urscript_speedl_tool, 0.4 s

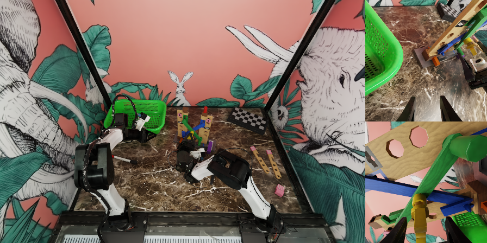R 36 748 513, 20 -1 98, -37 92 9, 51. L -159 737 521, 76 53 37, 63 -45 -64, 32. Camera 879, 1 77 64, 100 -1 0

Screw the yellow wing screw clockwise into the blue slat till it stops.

speedl(in_tool([0.000, 0.000, 0.000, 0.00, 0.01, -0.45]), a=5) # right
rq_move(116) # right
speedl(in_tool([0.000, 0.000, 0.000, 0.00, 0.00, 0.00]), a=5) # left
rq_move(167) # left
